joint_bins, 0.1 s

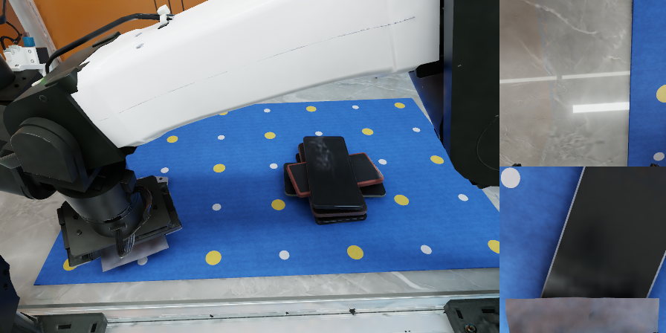R joints 81 134 114 -56 14 55, 124 190 43, 27 18 -94, 41 -91 -5, 78. L joints 14 91 69 -65 2 18, 285 372 107, 8 -1 -100, -7 -100 0, 77. Camera -108 26 392, 72 0 -70, -3 -100 -3

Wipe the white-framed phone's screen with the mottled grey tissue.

128 128 128 128 128 128 182 128 128 128 128 128 128 207
